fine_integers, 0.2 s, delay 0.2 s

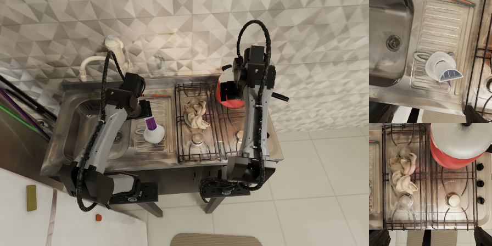R 274 -237 345, 45 2 -89, 1 -100 -2, 93. L 268 152 265, 40 7 -91, 16 -99 0, 80. Camera -186 -29 945, 50 -1 -86, -6 -100 -2
27371,-23703,34452,-30356,-44,-7251,9320,26836,15157,26477,-30262,-2484,-6423,8028

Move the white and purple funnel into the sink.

27371,-23702,34452,-30356,-44,-7250,9320,26948,12861,23844,-29741,-4536,-6345,7476
